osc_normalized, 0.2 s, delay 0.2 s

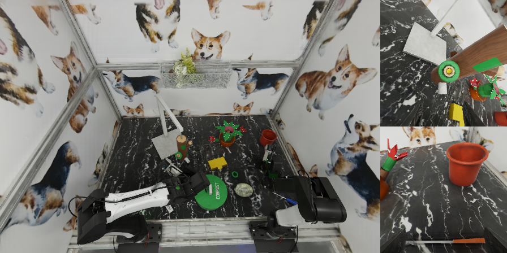R 353 -351 68, 87 -19 -46, -23 -97 -3, 95. L 241 110 191, 89 12 -44, 40 -68 62, 50. Camera -129 70 893, 66 -1 -75, -2 -100 -1

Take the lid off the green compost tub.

[0.000, 0.000, 0.000, 0.000, 0.000, 0.000, -1.00, -0.068, -0.090, -0.040, 0.090, 0.148, -0.138, -0.05]
